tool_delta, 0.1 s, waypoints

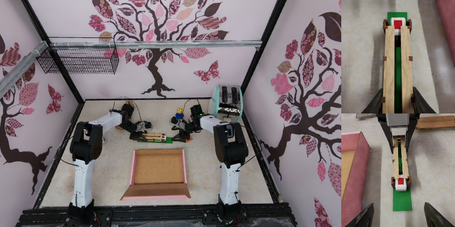R 19 803 539, -81 58 3, 6 3 100, 72. L -146 851 552, 64 77 -3, -5 0 -100, 39. Camera 879, 0 76 65, 100 0 0

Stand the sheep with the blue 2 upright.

R506484444489496530501 L500500500501500500481
